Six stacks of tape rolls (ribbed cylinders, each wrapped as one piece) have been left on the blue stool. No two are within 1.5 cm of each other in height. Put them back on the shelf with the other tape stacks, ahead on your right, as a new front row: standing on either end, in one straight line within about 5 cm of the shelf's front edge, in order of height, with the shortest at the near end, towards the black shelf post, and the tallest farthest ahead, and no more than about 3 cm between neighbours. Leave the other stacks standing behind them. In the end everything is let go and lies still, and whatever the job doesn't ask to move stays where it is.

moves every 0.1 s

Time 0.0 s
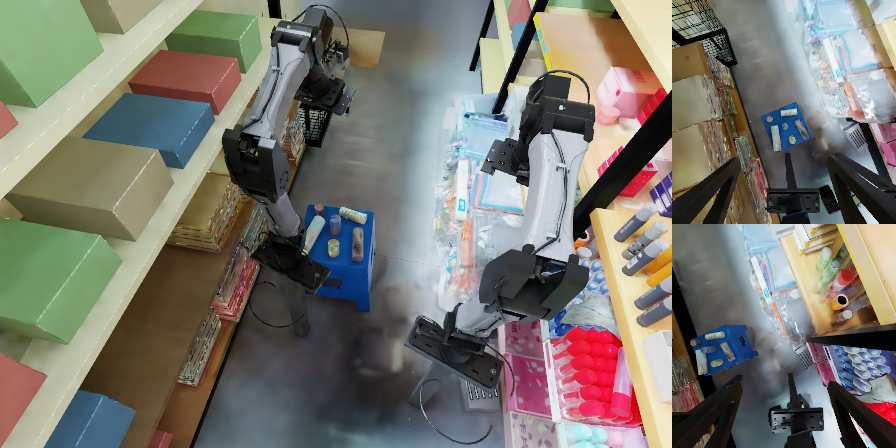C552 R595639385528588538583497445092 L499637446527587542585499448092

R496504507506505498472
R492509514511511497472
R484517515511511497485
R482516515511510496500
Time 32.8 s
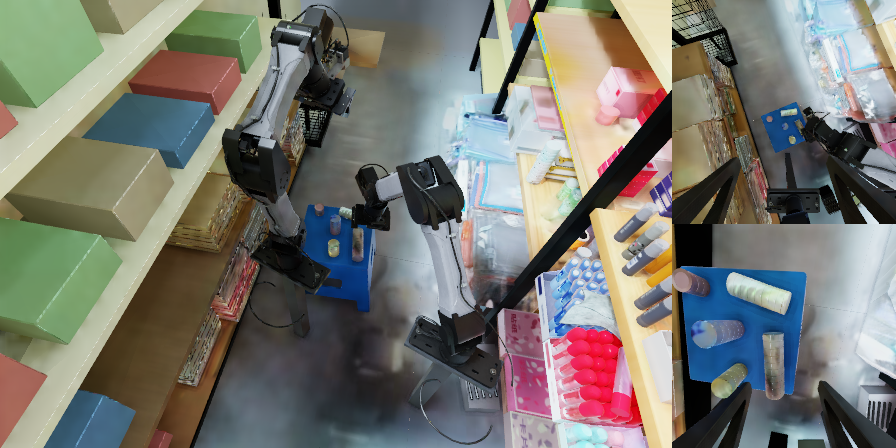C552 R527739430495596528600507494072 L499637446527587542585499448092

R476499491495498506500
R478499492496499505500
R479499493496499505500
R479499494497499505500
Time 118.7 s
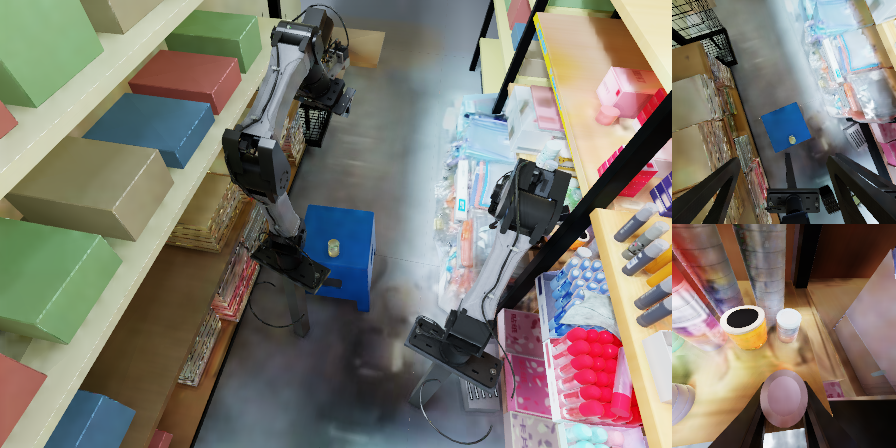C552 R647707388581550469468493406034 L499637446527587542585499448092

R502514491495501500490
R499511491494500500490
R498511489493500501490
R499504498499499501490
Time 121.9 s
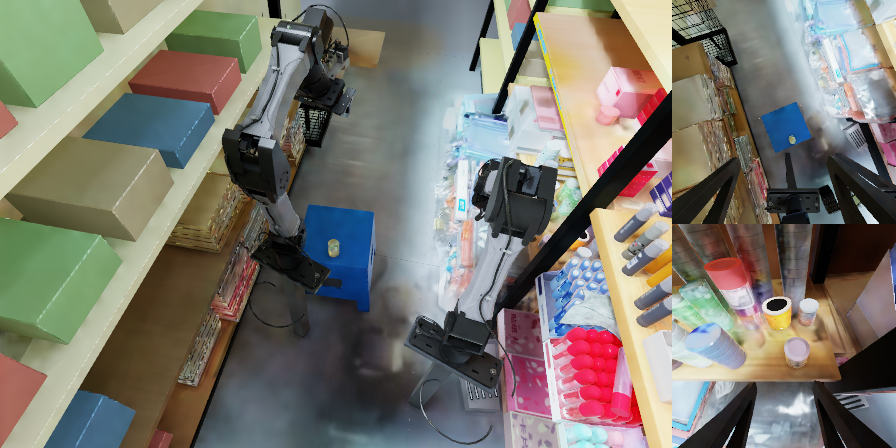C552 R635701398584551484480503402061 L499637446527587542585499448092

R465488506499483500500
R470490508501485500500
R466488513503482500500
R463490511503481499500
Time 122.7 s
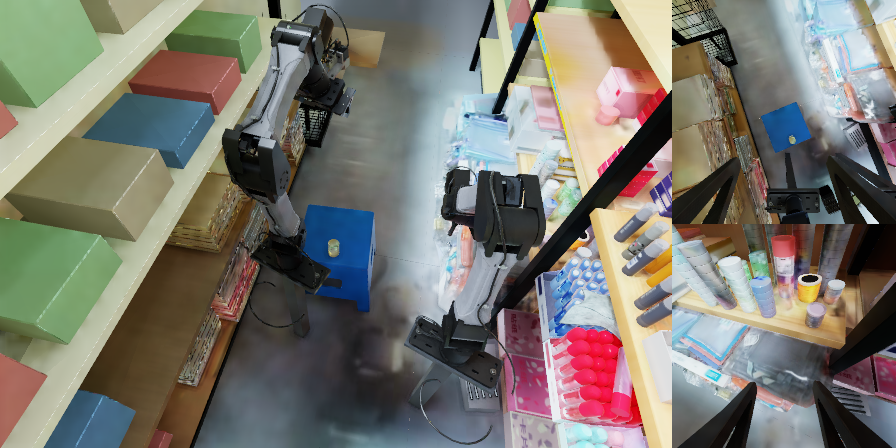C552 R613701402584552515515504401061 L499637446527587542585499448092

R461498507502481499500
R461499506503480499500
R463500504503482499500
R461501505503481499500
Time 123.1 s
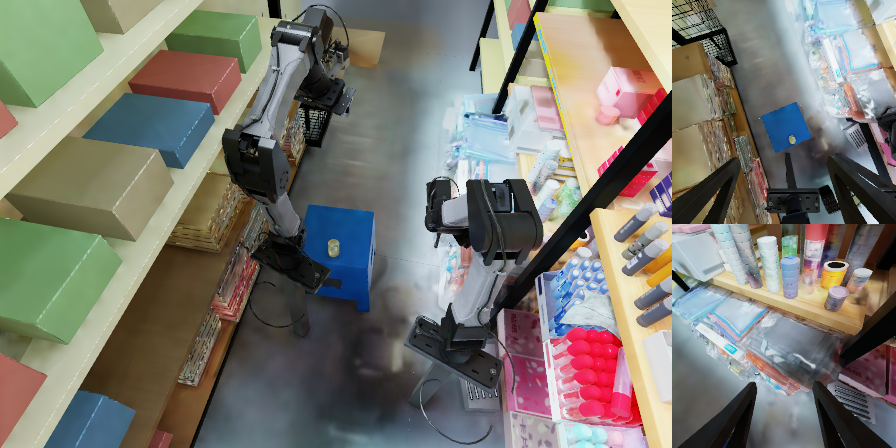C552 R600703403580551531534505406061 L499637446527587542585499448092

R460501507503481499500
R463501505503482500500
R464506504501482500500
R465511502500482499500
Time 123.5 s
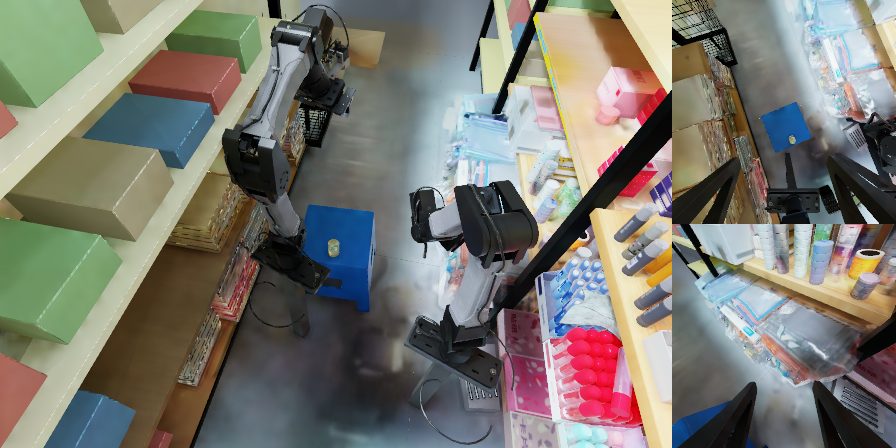C552 R589706405573551546550505414061 L499637446527587542585499448092

R464516501498482499500
R461517501498480499500
R459517502499479499500
R464513501500481499500
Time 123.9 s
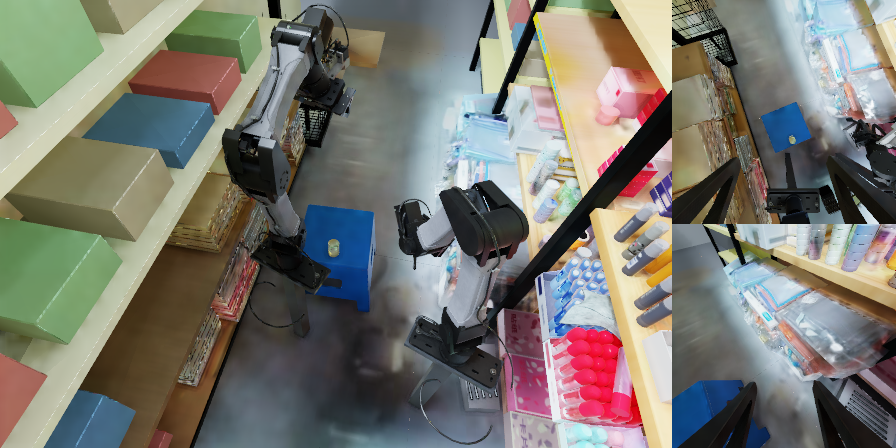C552 R576711405563551559566504425061 L499637446527587542585499448092

R462512503501480499500
R460512504501479499500
R464511502501481499500
R462511502501480500500
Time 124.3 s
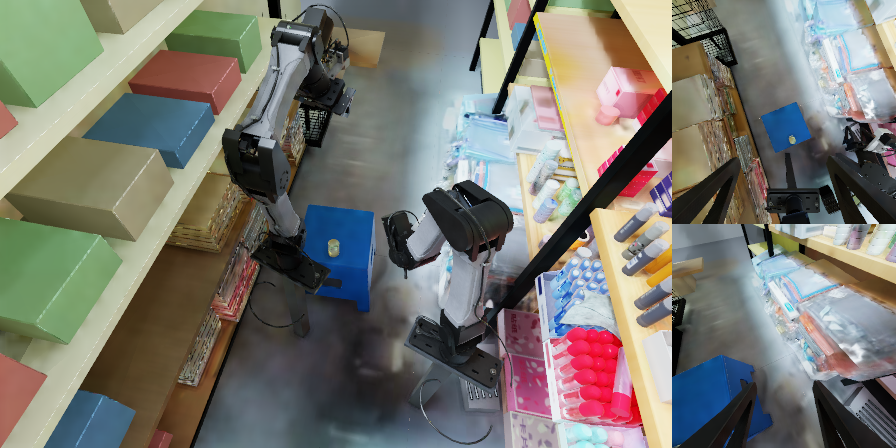C552 R565715406551551570579504439061 L499637446527587542585499448092

R460510502501479500500
R464509501501481500500
R462510500501480499500
R460511500502479499500
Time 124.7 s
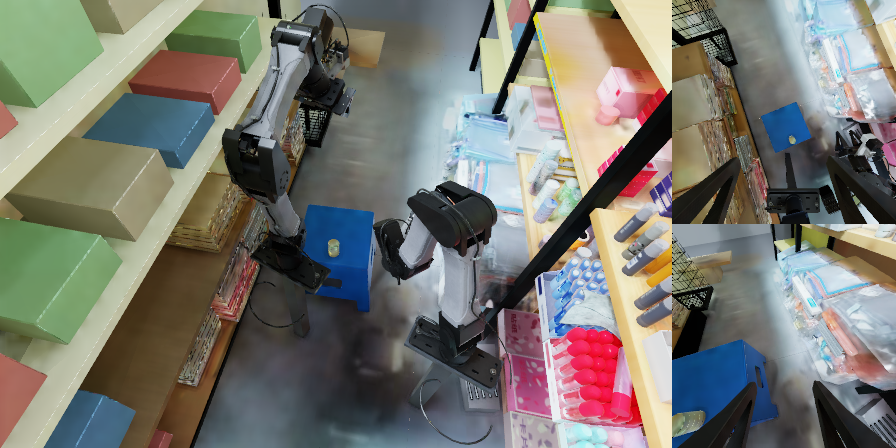C552 R554719407537550578589505455061 L499637446527587542585499448092

R464510500501481499500
R462507503502480500500
R459503507504480502500
R457503508505480502500
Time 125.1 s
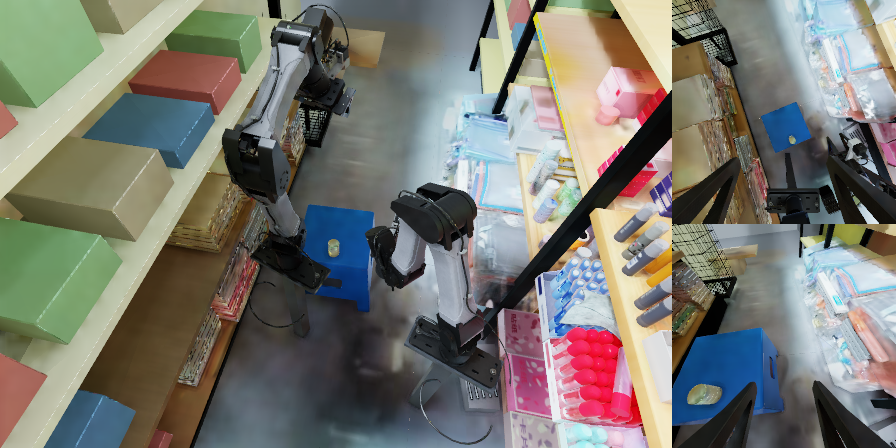C552 R543723408523550583596504471061 L499637446527587542585499448092

R453506506505478501500
R449506507505476502500
R455503506505479502500
R455504505505478502500
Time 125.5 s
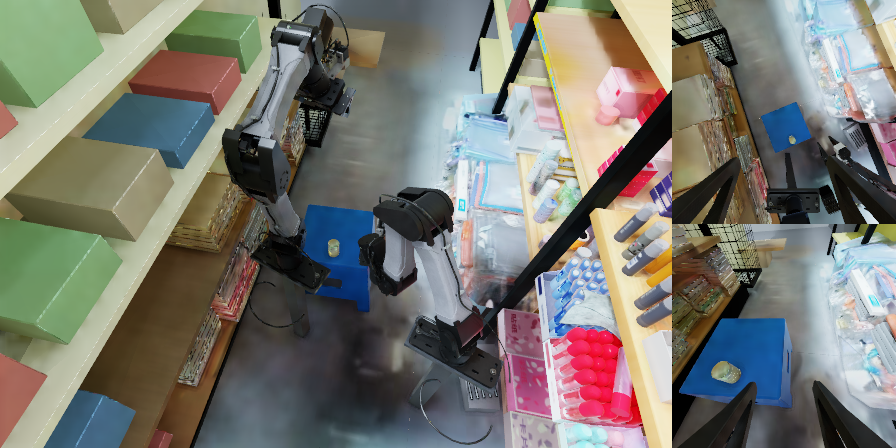C552 R532728408506550586599504490061 L499637446527587542585499448092

R453506504505477502500
R457507502504478501500
R455510501504477501500
R454511500504476501500
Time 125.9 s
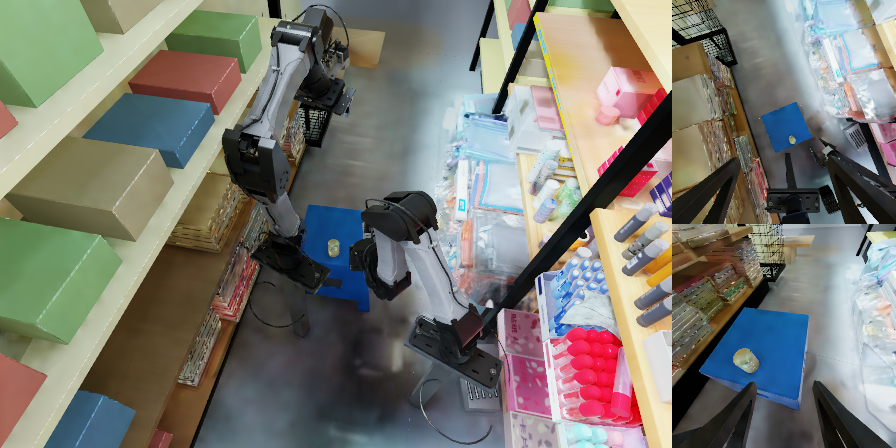C552 R521734408490550586600504509061 L499637446527587542585499448092

R457510500504479501500
R459512498504479501500
R460512499504480501500
R469508499503484502500
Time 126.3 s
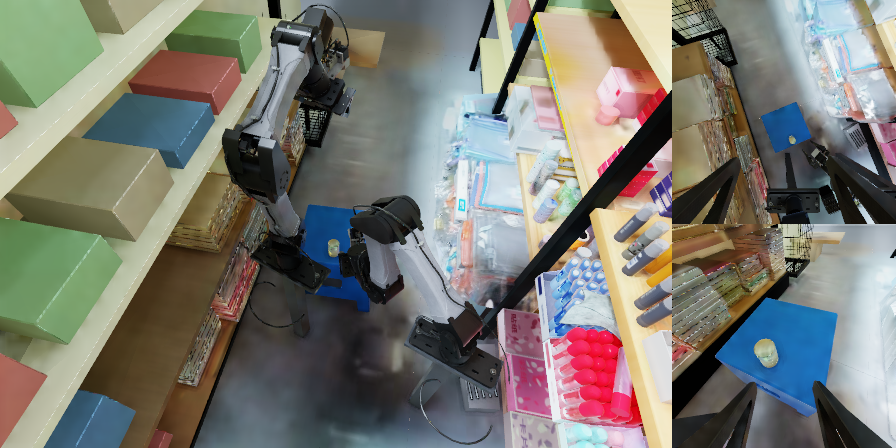C552 R512741408476550583597503526061 L499637446527587542585499448092

R472506498503486501500
R473504499503486502500
R477503499503489502500
R480504498503489501500
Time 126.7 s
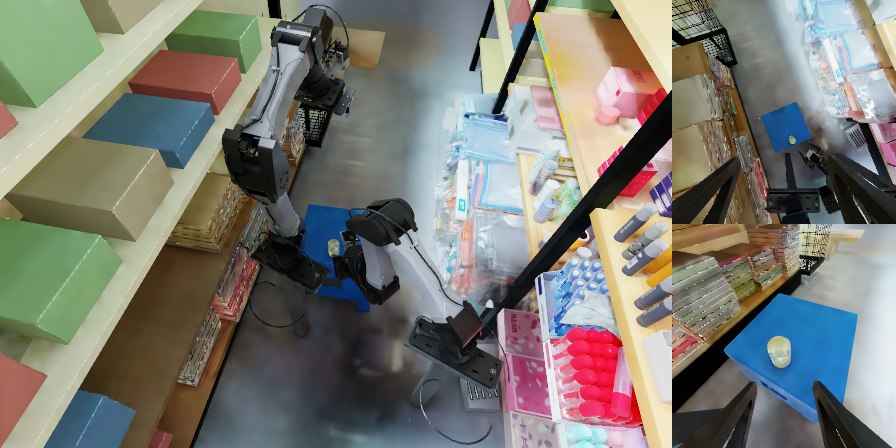C552 R507744409469550581594503534061 L499637446527587542585499448092

R481503498503490501500
R482503499503491502500
R483502500503492502500
R490500499502495500500
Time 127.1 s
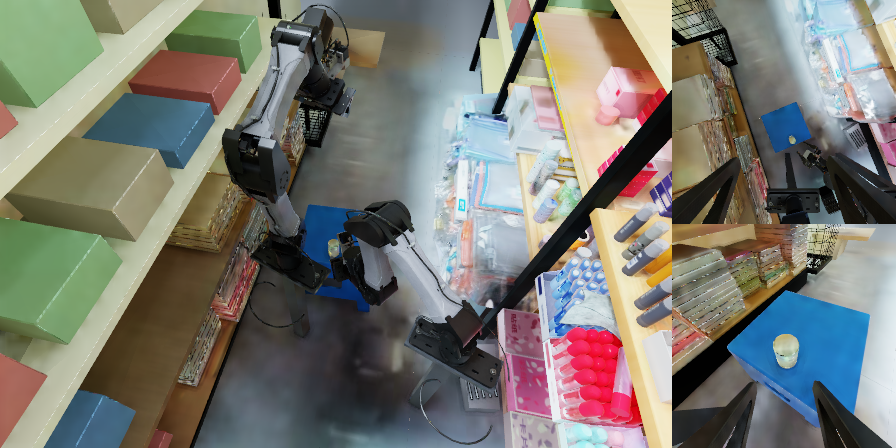C552 R505747409466550580593503538061 L499637446527587542585499448092

R495499499502498499500
R499499499501499498500
R502501500500501497500
R504502500500502496500
R505502500499503495500
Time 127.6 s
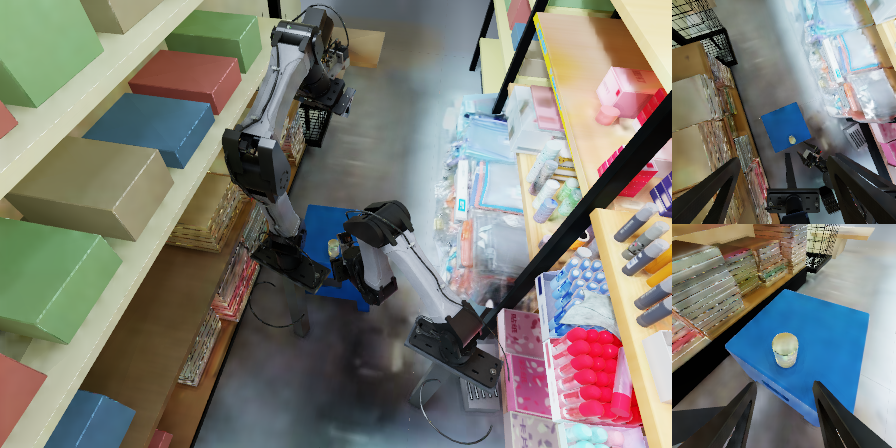C552 R505748409467551580593502537061 L499637446527587542585499448092

R503501500500502496500
R501499501500501497500
R499496501
R498496501
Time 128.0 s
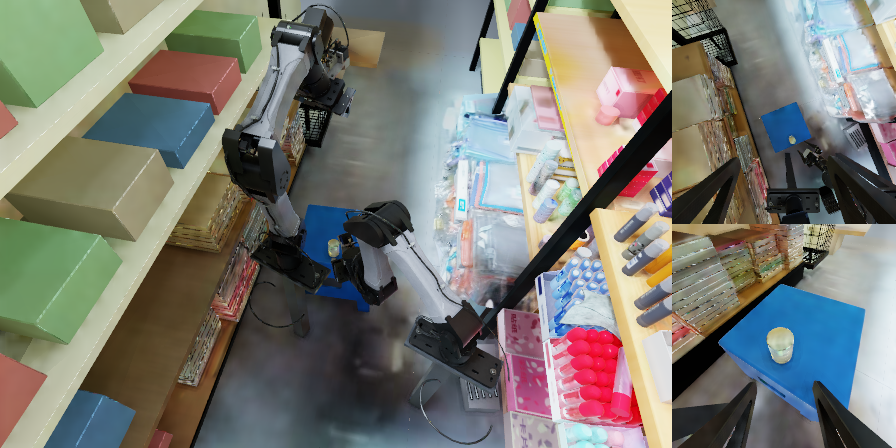C552 R507749409470553579594500535061 L499637446527587542585499448092

R497495502
R497494502
R497494502
R497494502
R497494502
R497494502
R497494502
R497494502
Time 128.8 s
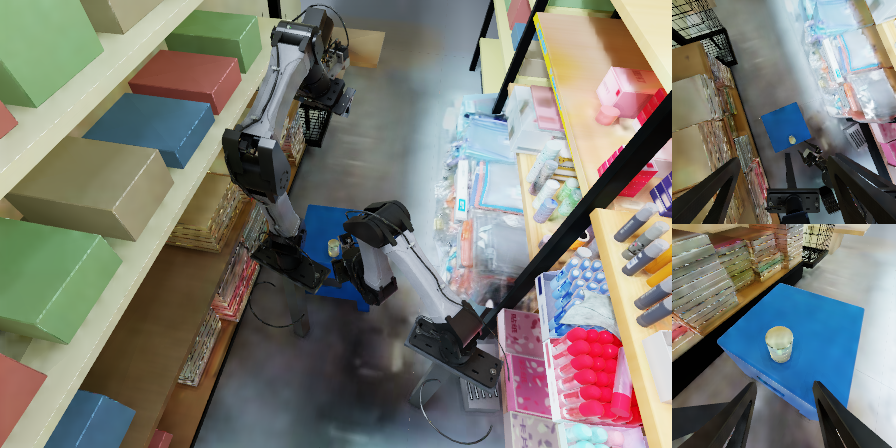C552 R507749408471553579594499535061 L499637446527587542585499448092

R496494502
R497494502
R497494502
R497494503
R497494503
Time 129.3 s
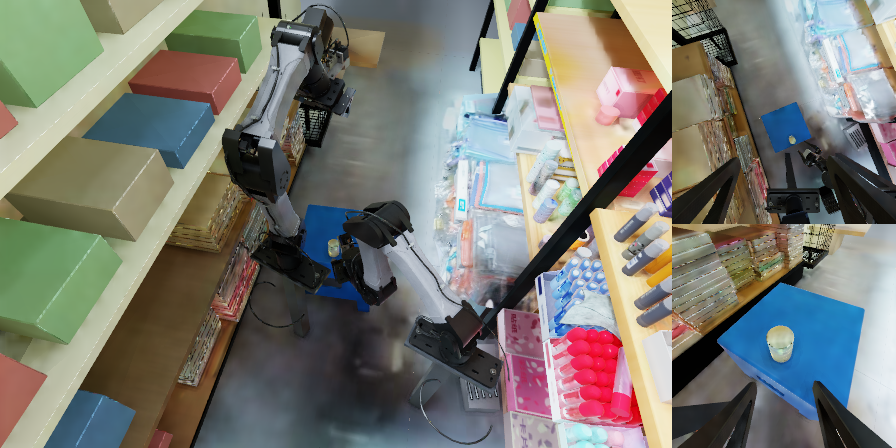C552 R507749408471553579593499536061 L499637446527587542585499448092

R498509506499499498514
R498523509496498496514
R500530510494498495508
R500536510493498495500
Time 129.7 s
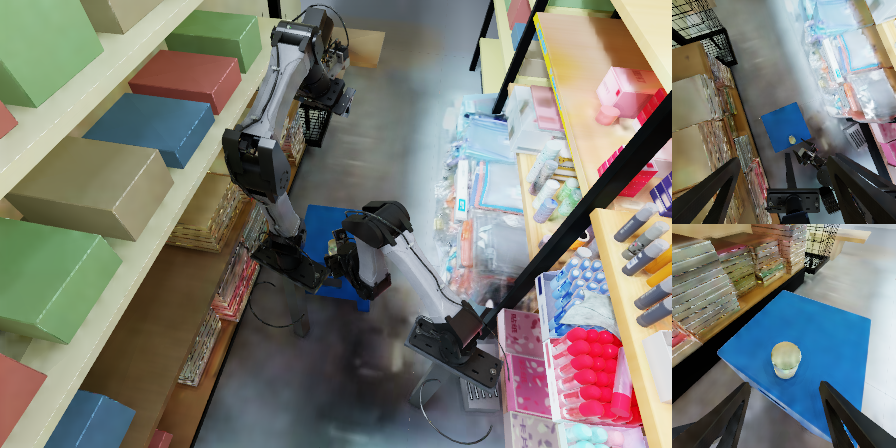C552 R503750414470552580593498536075 L499637446527587542585499448092

R503540510493499495500
R501535511494498497500
R499531510495498498500
R500527506495498499500
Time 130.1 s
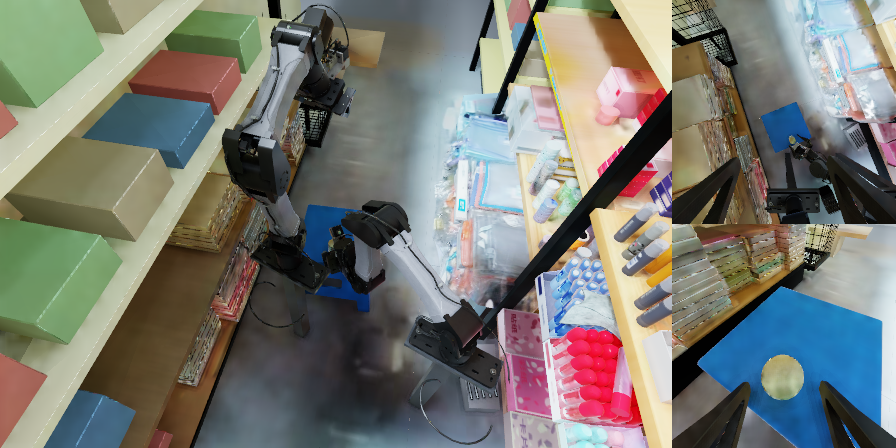C552 R501754420472552580594497535075 L499637446527587542585499448092

R501527504495498499500
R503526501495498499500
R504526500495498498500
R505524499495499499500
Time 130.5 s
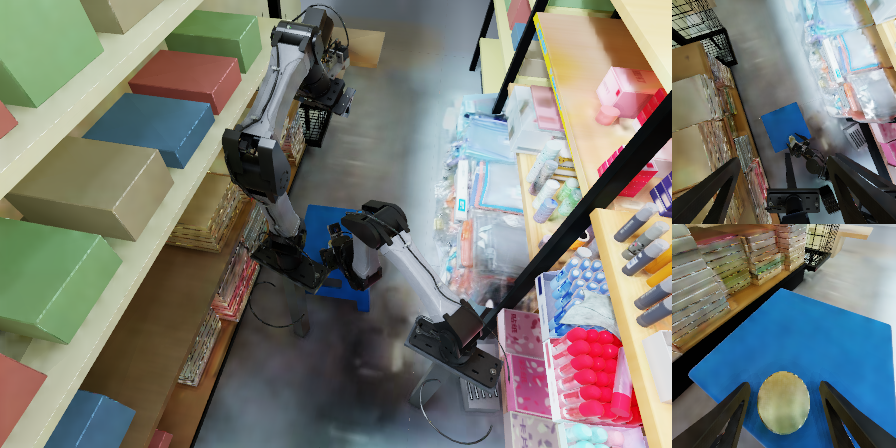C552 R499756424472552581594497535075 L499637446527587542585499448092

R504523498496499499500
R503514498497499501500
R502507499499499502500
R503507498
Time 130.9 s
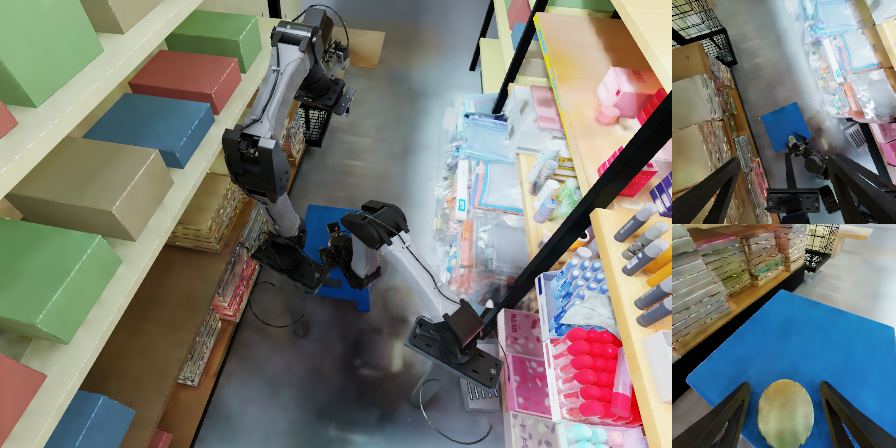C552 R499756425471551581594497535075 L499637446527587542585499448092

R503507497
R503507497
R503507498
R503507497
R503507497
R503507497
R503507497
R503507497
R503507497
R503507498
R503507497
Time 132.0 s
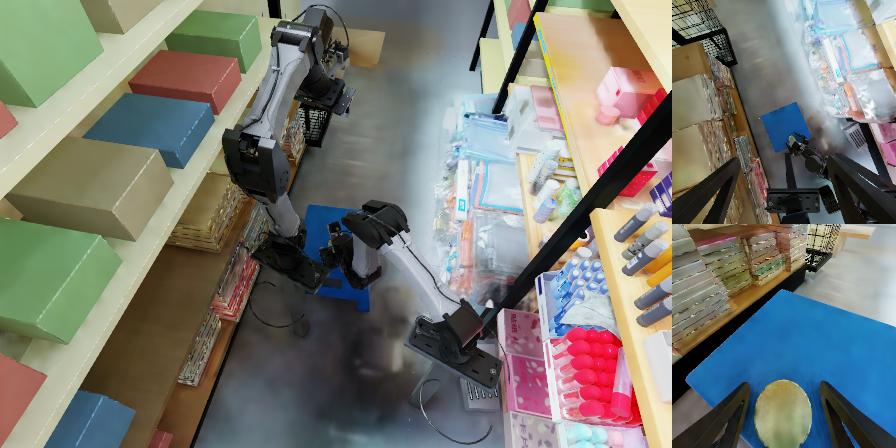C552 R499757425470552580593498536075 L499637446527587542585499448092

R502506497
R501503498
R501502498
R501503498
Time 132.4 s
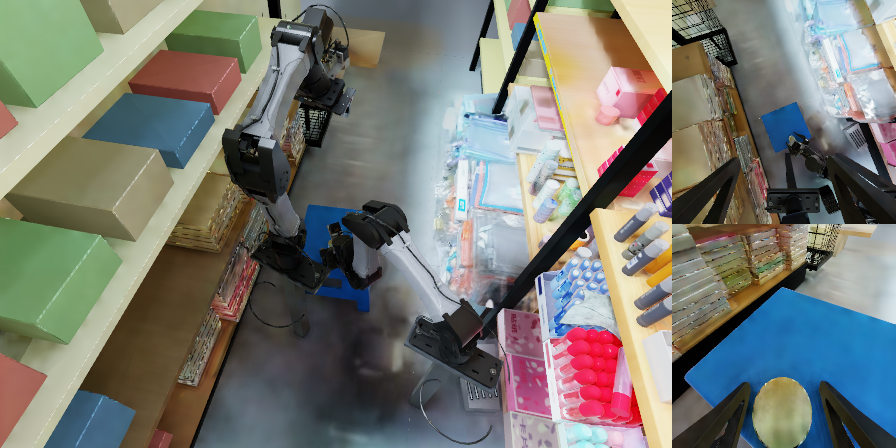C552 R499757425470552580593498536075 L499637446527587542585499448092

R501503498
R501503498
R501503498
R501503498
R501503498
R501502498
hold
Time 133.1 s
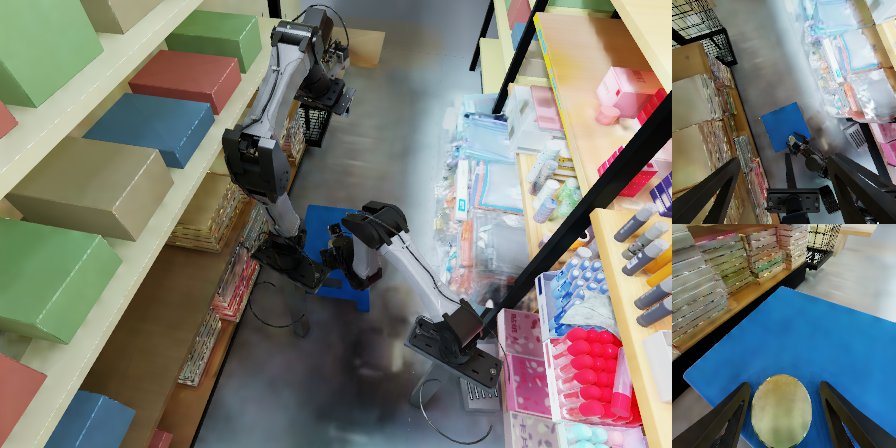C552 R499758425470552580593498536075 L499637446527587542585499448092

hold
hold
R501501499499500501460
R501500499499500501460
R501501499499500500460
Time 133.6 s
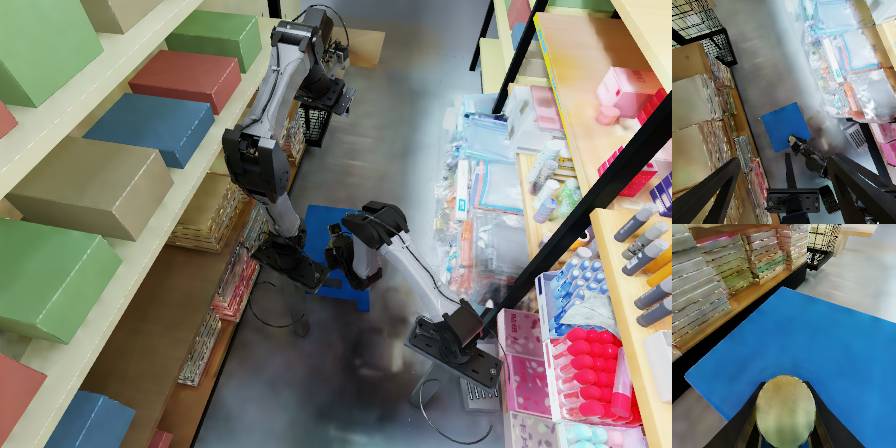C552 R499758425470552580593499536037 L499637446527587542585499448092

R501501499500500500463
R501501499500500500464
R501501499500500500464
R501501499499500500464
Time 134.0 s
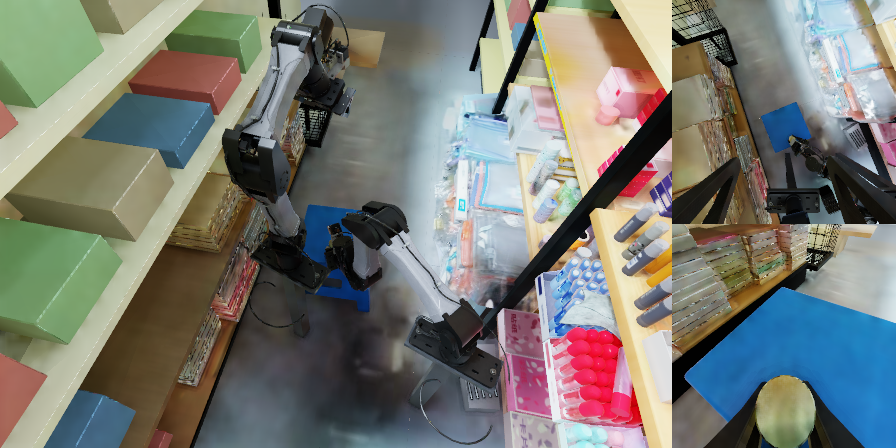C552 R499758425469551580593499536037 L499637446527587542585499448092

hold
hold
R502501499
R502501499
R502501499
R502501499
R502501499
R502501499
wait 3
R507489499498505498490
R513478498497509496490
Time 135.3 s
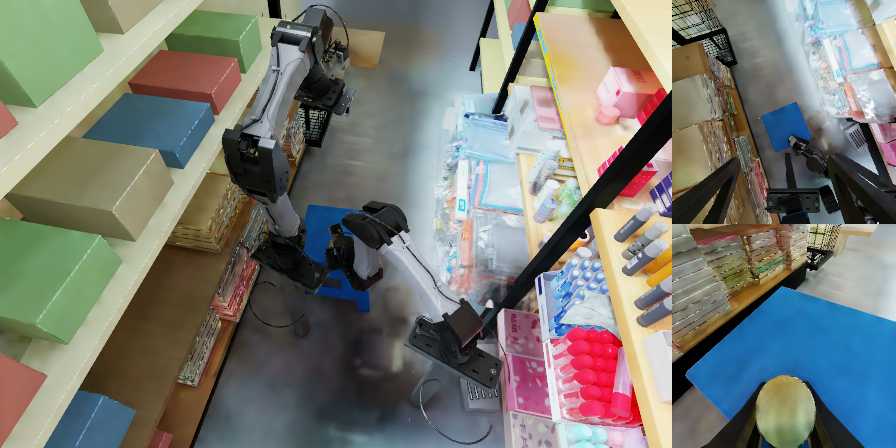C552 R500758423470553580593499536037 L499637446527587542585499448092

R523461498497516495490
R527445503501521496490
R538434508505526498490
R549434507506529499490
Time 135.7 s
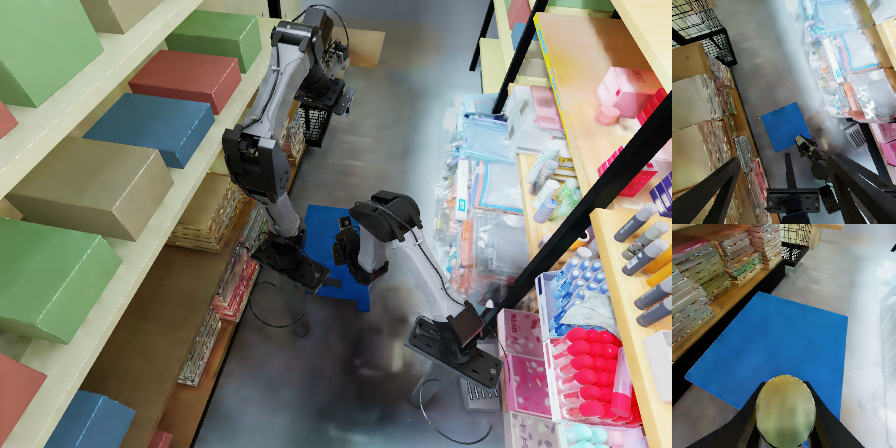C552 R510745421486556582598497519037 L499637446527587542585499448092

R553448502504527498490
R553459499503525497490
R549466498503523497490
R535473499503517497490
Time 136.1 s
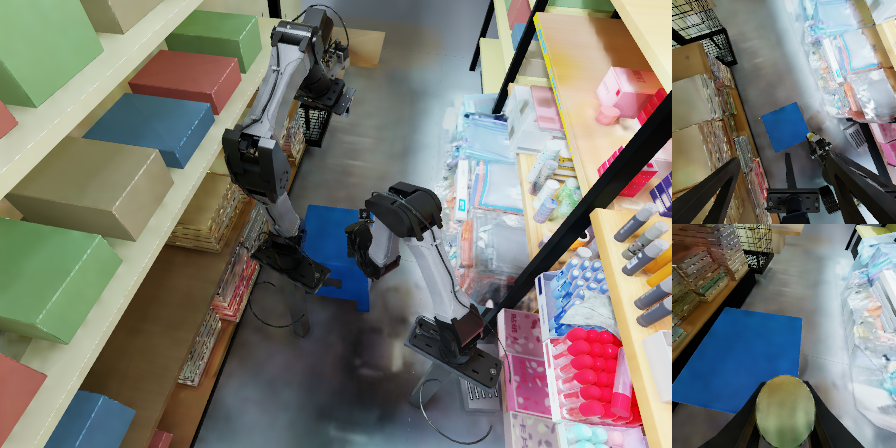C552 R525735419505556583600495497037 L499637446527587542585499448092

R534472499503516498490
R537470498503517498490
R544467496503519497490
R534471499504515497490
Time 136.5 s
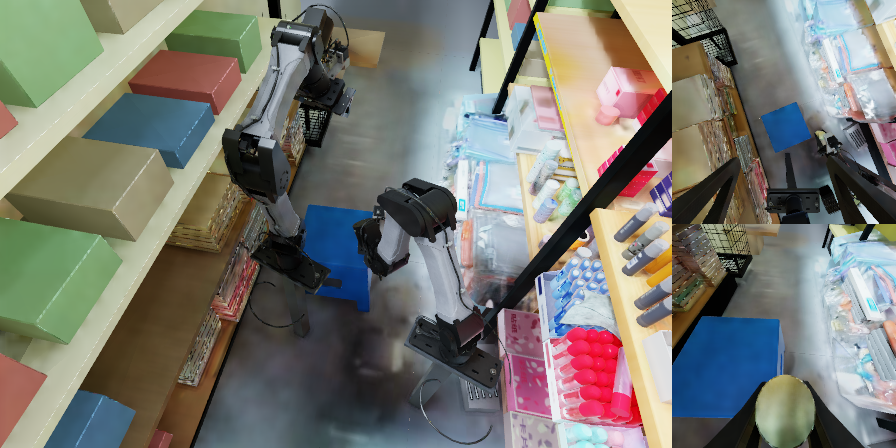C552 R535730418517556581598494484037 L499637446527587542585499448092

R535473498503515497490
R538475495502516496490
R545472493502518496490
R535474497503514496490
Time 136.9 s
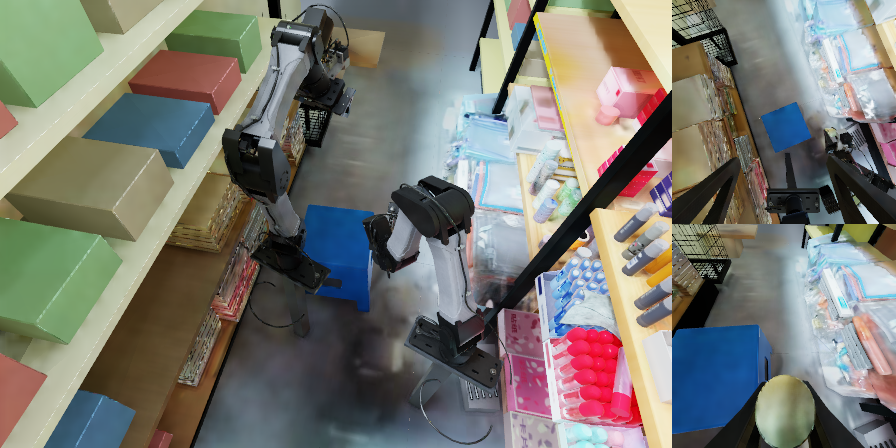C552 R546725416528556578595493471037 L499637446527587542585499448092

R536475496502514496490
R539476494501515496490
R546474491501518496490
R536476494502515496490
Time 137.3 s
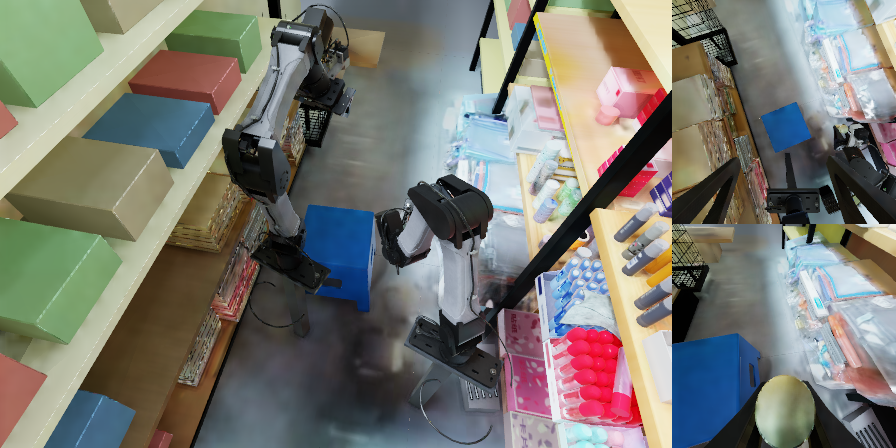C552 R557721414539555574591493458037 L499637446527587542585499448092

R536478492501514496490
R538478491500515495490
R546475489500518495490
R536477492501514495490
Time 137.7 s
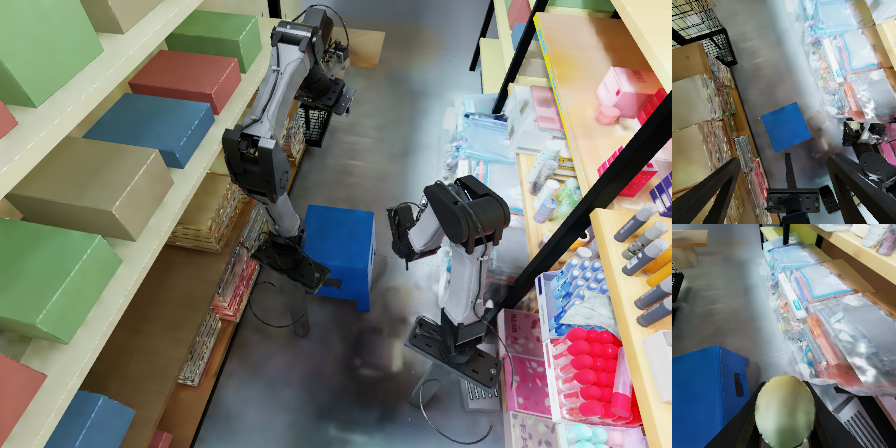C552 R568717413548555568584492446037 L499637446527587542585499448092

R535476494502514496490
R537474495502515496490
R543468497503518496490
R534470499503514496490
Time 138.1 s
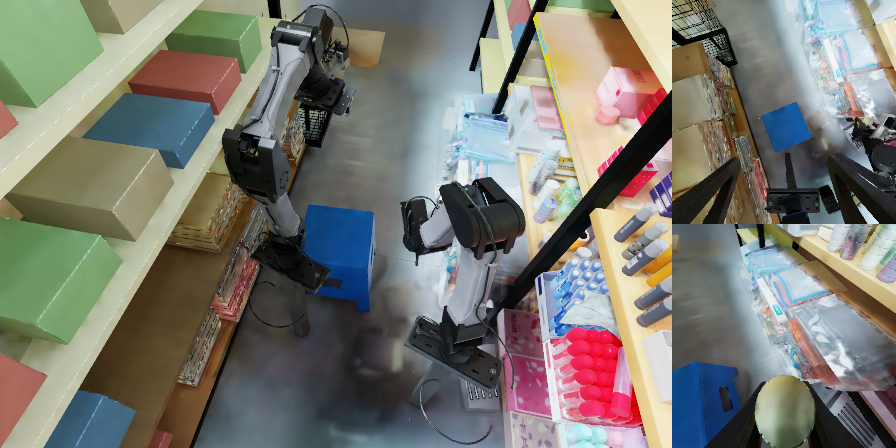C552 R579713411557555560576492435037 L499637446527587542585499448092

R532470499503514496490
R535469499503515496490
R543466499503517496490
R534468500503514495490
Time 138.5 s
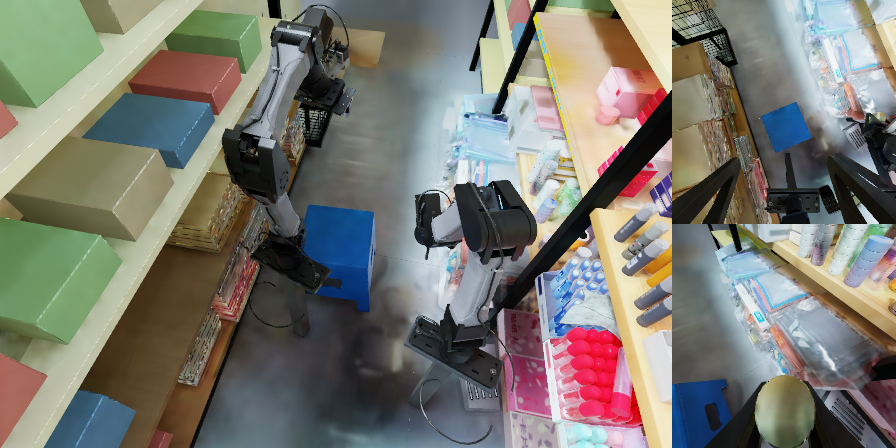C552 R590709409565555552566492426037 L499637446527587542585499448092

R534468500503514495490
R536468498503515495490
R543464497503517496490
R535466498504515495490
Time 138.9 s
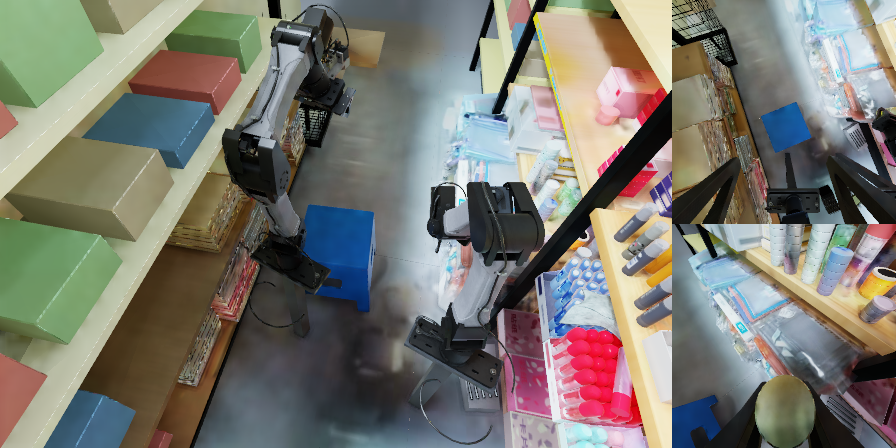C552 R601706407572555543556492417037 L499637446527587542585499448092

R534472497501515495490
R537479494498516495490
R544483493497518495490
R550483491497520495490
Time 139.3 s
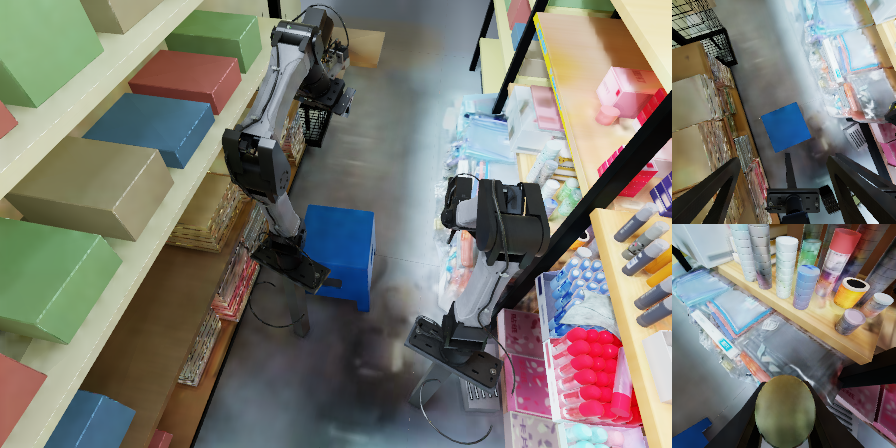C552 R612702406578554532542492410037 L499637446527587542585499448092

R548484490497520495490
R546482490497520495490
R531483493498514495490
R532485493498515495490
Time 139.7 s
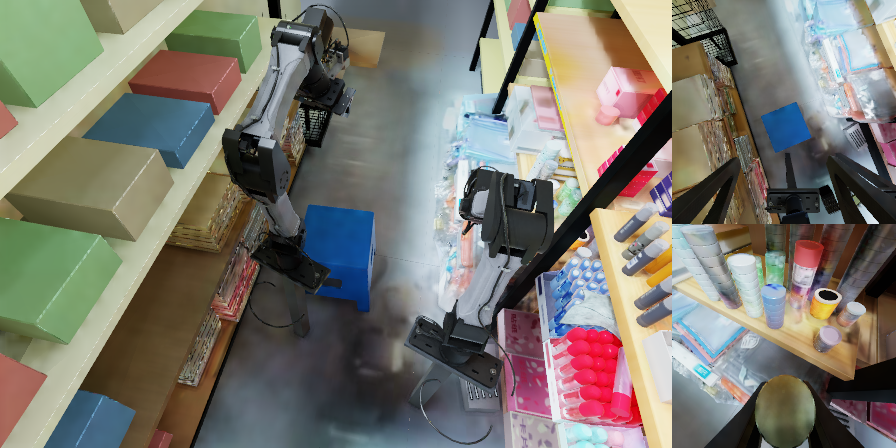C552 R625700404582554518527492404037 L499637446527587542585499448092

R536488491497516495490
R543488492498518495490
R547489491498520494490
R546491492498520494490
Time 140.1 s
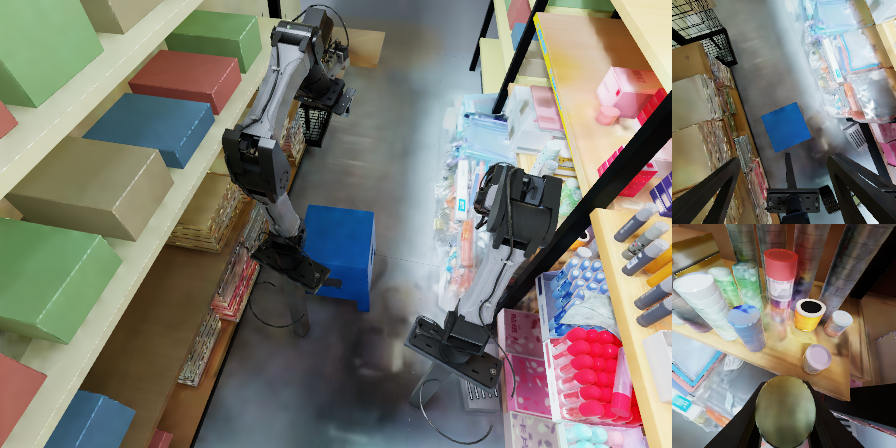C552 R638700402585553505510493401037 L499637446527587542585499448092

R533492494497515495490
R529495494497513495490
R528498494497512495490
R529500499500511494490
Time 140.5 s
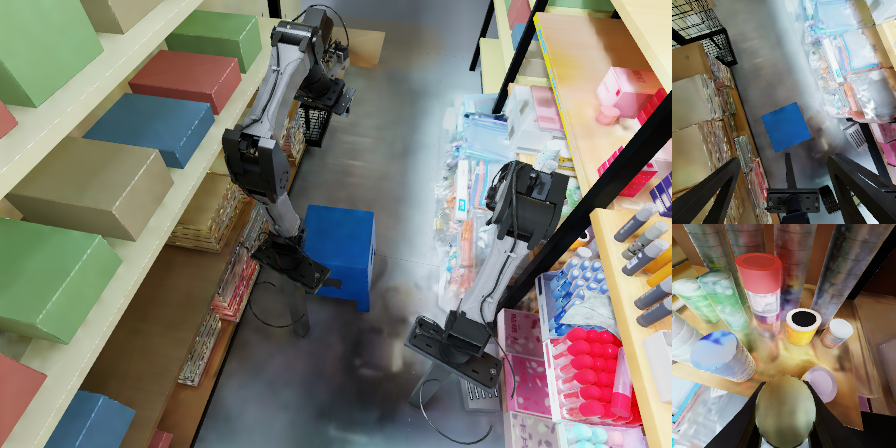C552 R647703402585552495499493400037 L499637446527587542585499448092

R528500501502510493490
R520500503502508493490
R515499506502506493490
R509499503500504495490
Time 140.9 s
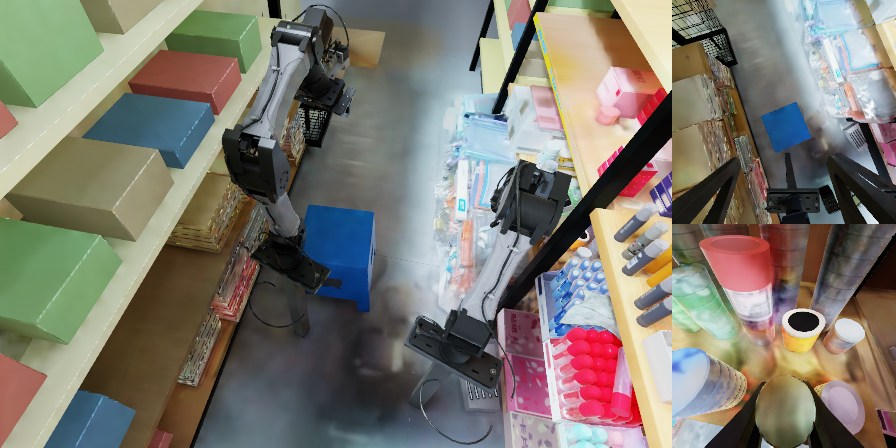C552 R652707402586551491493495400037 L499637446527587542585499448092

R504505498497502498490
R501509495494501499490
R500510495494501500490
R500504502498499501490
